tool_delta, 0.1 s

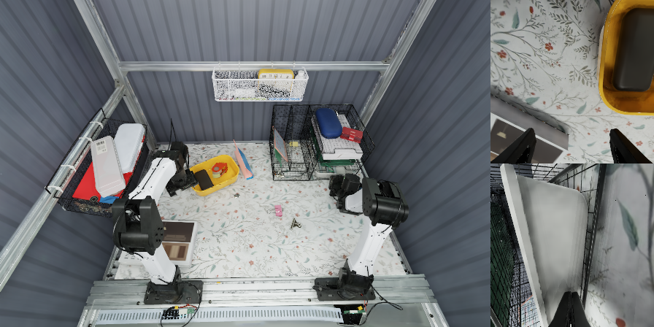R 435 866 606, 5 45 89, -2 89 -45, 0. L -257 765 478, -8 99 15, 85 -1 52, 73. Camera 895, 0 78 63, 100 0 0

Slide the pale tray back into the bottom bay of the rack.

R500475517506500500500 L500500500500500500499
